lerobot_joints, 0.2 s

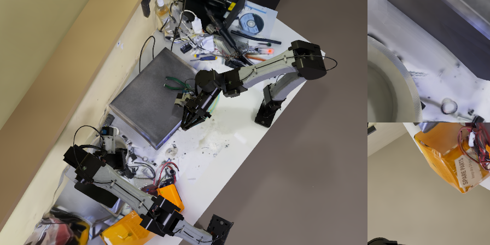R joints 31 78 42 11 -42 101, 268 -19 206, 23 92 -32, -54 -15 -83, 17. L joints -7 131 128 -83 35 55, 443 155 162, -1 -57 -82, -90 -35 26, 31. Camera 142 246 1198, 13 -27 -96, -90 -43 -1
{"right_j1.pos": 30.6, "right_j2.pos": 78.5, "right_j3.pos": 42.4, "right_j4.pos": 10.6, "right_j5.pos": -42.5, "right_j6.pos": 101.1, "right_grip.pos": 19, "left_j1.pos": -7.5, "left_j2.pos": 131.4, "left_j3.pos": 128.4, "left_j4.pos": -82.6, "left_j5.pos": 34.7, "left_j6.pos": 55.3, "left_grip.pos": 34}

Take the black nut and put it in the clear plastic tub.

{"right_j1.pos": 30.6, "right_j2.pos": 78.5, "right_j3.pos": 42.4, "right_j4.pos": 10.6, "right_j5.pos": -42.5, "right_j6.pos": 101.1, "right_grip.pos": 15, "left_j1.pos": -7.1, "left_j2.pos": 122.3, "left_j3.pos": 115.5, "left_j4.pos": -78.9, "left_j5.pos": 45.7, "left_j6.pos": 56.1, "left_grip.pos": 34}
